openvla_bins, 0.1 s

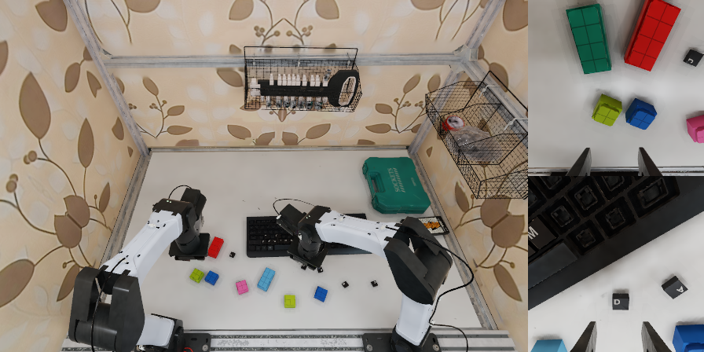R 126 268 890, 0 63 77, 86 39 -33, 35. L -200 239 840, 1 64 77, 100 -1 -1, 36. Camera 905, -1 -63 -78

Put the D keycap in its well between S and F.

128 128 128 128 128 128 97 128 128 128 128 128 128 97
